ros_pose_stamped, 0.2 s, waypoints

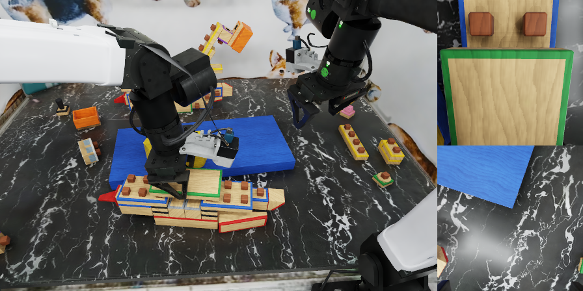R 274 -249 184, 16 6 -98, 41 -91 2, 82. L 189 8 110, -3 -19 -98, -99 14 0, 63. Camera -158 -35 505, 74 -4 -67, -6 -100 0
right_pose: {position: {x: 0.2741, y: -0.2491, z: 0.1842}, orientation: {x: -0.974, y: -0.211, z: -0.086, w: 0.010}}
right_gripper: {position: 0.0824}
left_pose: {position: {x: 0.1893, y: 0.0080, z: 0.1105}, orientation: {x: 0.652, y: -0.752, z: 0.062, w: 0.074}}
left_gripper: {position: 0.0634}

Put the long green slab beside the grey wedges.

right_pose: {position: {x: 0.2742, y: -0.2489, z: 0.1843}, orientation: {x: -0.974, y: -0.211, z: -0.086, w: 0.010}}
right_gripper: {position: 0.0832}
left_pose: {position: {x: 0.1890, y: 0.0084, z: 0.1053}, orientation: {x: 0.651, y: -0.753, z: 0.062, w: 0.074}}
left_gripper: {position: 0.0231}
